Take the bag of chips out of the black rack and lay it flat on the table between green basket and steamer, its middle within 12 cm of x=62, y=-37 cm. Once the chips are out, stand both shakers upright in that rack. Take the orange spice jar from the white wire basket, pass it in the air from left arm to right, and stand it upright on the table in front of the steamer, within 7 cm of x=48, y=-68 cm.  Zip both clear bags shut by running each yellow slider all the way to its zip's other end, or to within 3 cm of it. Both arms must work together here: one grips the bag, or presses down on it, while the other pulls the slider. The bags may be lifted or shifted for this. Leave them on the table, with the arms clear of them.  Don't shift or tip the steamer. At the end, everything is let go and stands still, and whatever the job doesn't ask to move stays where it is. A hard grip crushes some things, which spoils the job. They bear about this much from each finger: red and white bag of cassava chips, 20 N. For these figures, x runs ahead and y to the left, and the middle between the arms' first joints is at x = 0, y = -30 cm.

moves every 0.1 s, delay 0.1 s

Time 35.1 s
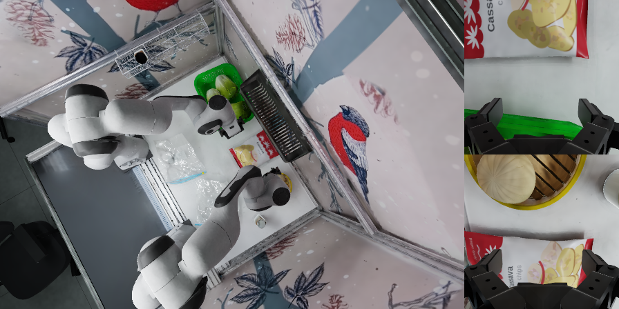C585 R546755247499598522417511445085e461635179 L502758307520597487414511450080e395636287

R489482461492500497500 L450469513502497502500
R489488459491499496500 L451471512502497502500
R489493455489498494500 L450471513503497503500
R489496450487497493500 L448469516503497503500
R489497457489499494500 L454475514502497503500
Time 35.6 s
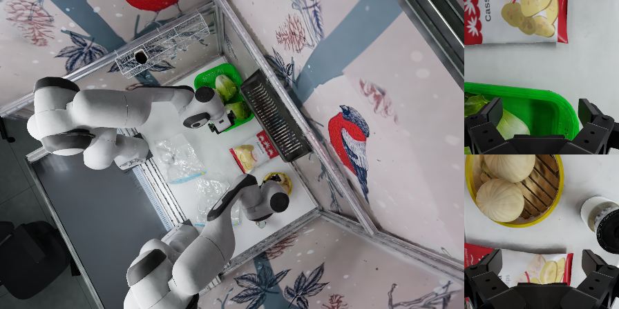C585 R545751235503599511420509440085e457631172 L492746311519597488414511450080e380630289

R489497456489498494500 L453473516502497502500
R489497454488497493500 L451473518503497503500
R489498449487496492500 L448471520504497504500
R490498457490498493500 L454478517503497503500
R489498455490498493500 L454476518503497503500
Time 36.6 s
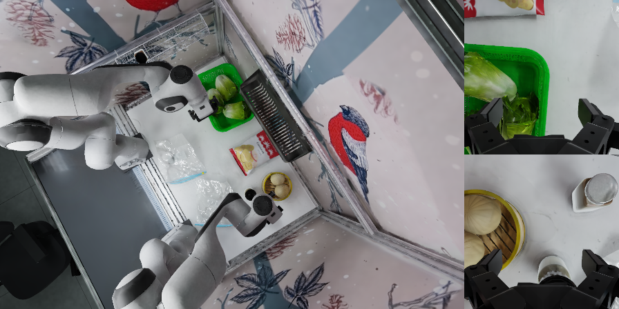C585 R543751210517598486429502429085e450628161 L472724321513599493413508451080e355627291

R490503451491497492500 L452476522507496505500
R489503459493498494500 L458481519506496504500
R489506463496499495493 L458479520506496504500
R490508465497499495493 L458477521506496504500
R491511464498499495493 L456475524507496505500
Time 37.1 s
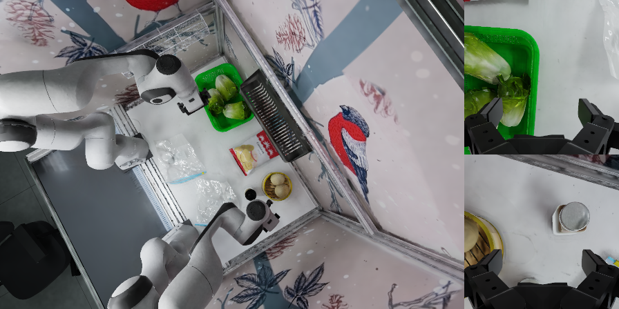C585 R542753197521595477432498427078e448627157 L462715327509600497413506451080e345627290

R491510470499500495500 L462480520507496504500
R491510474501500496500 L462478521507496504500
R491509477501500496500 L460478522507496505500
R491510478502500497500 L457475525508496506500
R491508481502501497500 L463481522507497505500
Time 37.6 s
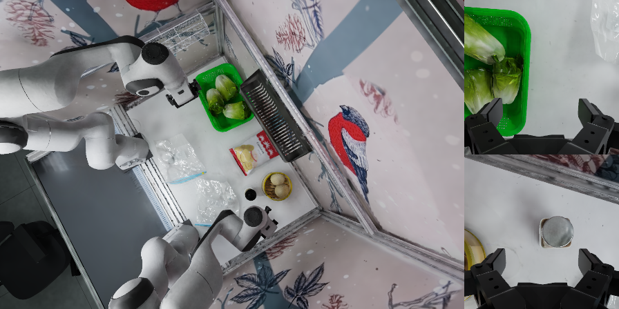C585 R541757189523594475433497426077e448627155 L452704333504600501413504450080e338629288

R492506484502501497500 L462479523507497504500
R492505486501500497500 L460478524507497505500
R493504487501500496500 L456476526508498506500
R493504489501500496500 L462481523507498505500
R493503491502500497500 L462480524507499504500
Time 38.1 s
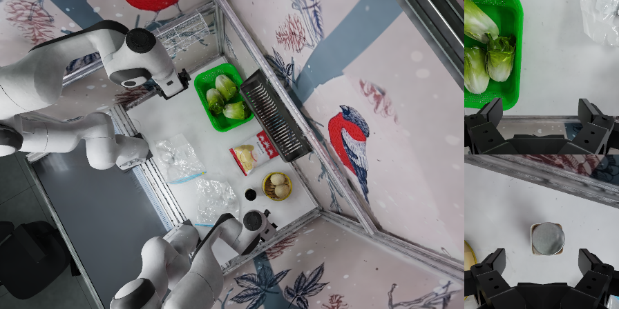C585 R541759185523594475432497427077e448627155 L442694339499600506414502449080e333630286

R492502493502500497500 L460479525507499505500
R493501495502500497500 L456476527507498505500
R493501495502500497500 L462482523507498504500
R493501495502500497500 L461483526507498504500
R493501495 L458486529507498505500
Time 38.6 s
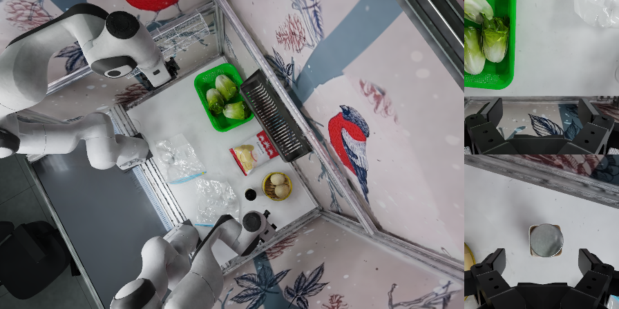C585 R540760185524594476432498427077e447627154 L433684345496599511414502449080e330631284

R494499496 L455486532506498505500
R496498498 L453490537506498504500
R499498500 L451493540505498503500
R501499500 L452498541504498503500
R502500500 L452505542503499503490
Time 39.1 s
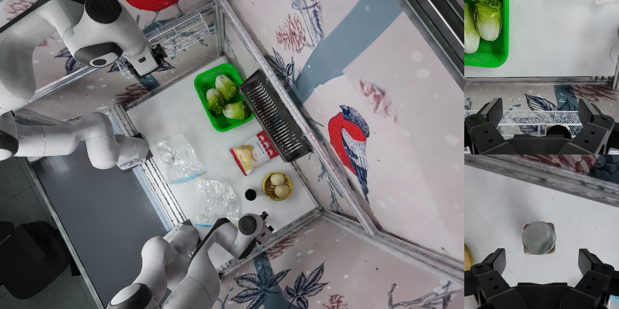C585 R538759184525594477432501427077e445627151 L422678355492599515414501449080e327632283

R502501500 L452510542502499502490
R502502500 L454514541502499502490
R502501500 L462514533
R502501500 L467514530
R502501500 L471514526503499500500
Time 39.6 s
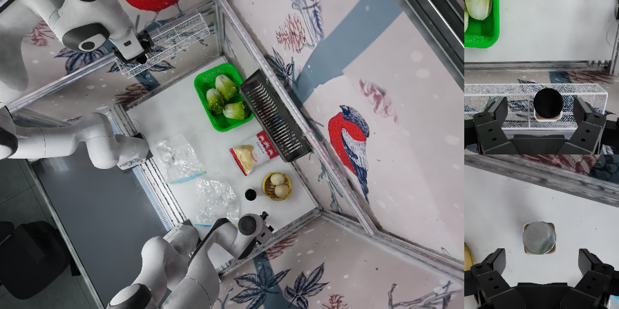C585 R538759184525594477432501427077e445627151 L411679367490599514414499449070e325633282

R502501500 L473514525503499500500
R502501500 L474515523
R502501500 L475515520
R502501500 L478514518
R502501500 L479514516
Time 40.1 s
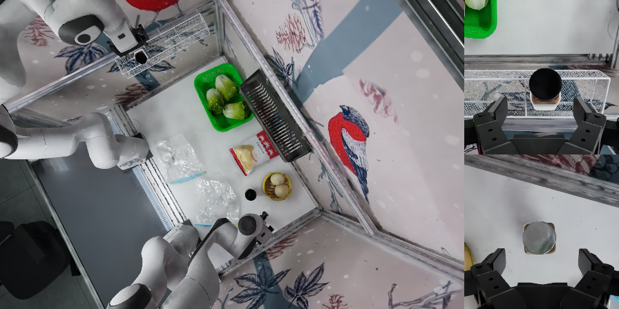C585 R538759184525594477432501427077e445627151 L406680373491599514414499449070e325633283

R502501500 L480514515
R502501500 L480514515
L480515515
L482514513
L484514511
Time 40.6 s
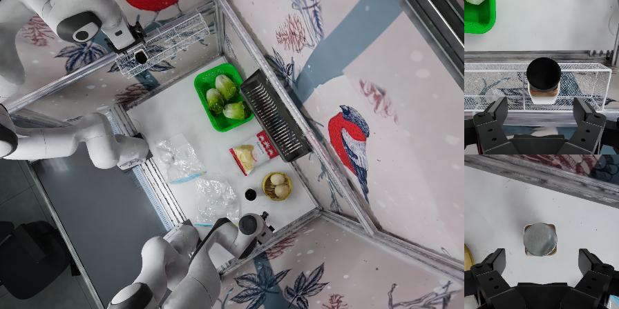C585 R539759183525594477432500427077e446627152 L404681375491599514414500449070e325633283

L485513509
L486513508
L486513508
L486513508
L488512505
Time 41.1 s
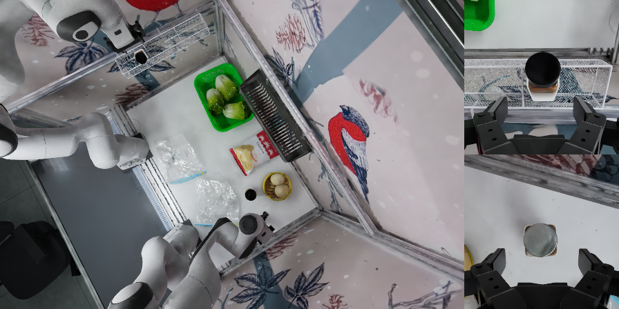C585 R539759183525594477432500427077e446627152 L402682377490598516414499448070e324633283

L492509501
L495504498
L498500497
L500498498
L502498499
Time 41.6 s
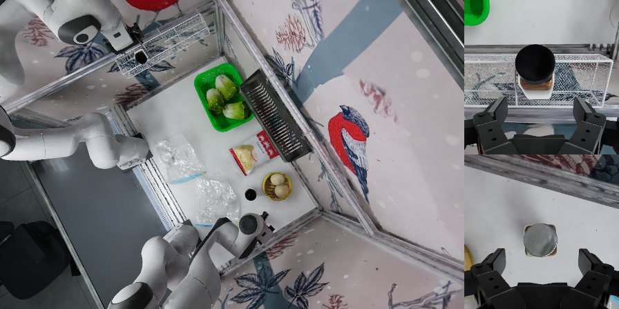C585 R539759183525594477432500427077e446627152 L399684378490598517414500449070e322634283

L502499500
L503500500
L503500500
L503500500
L503500500
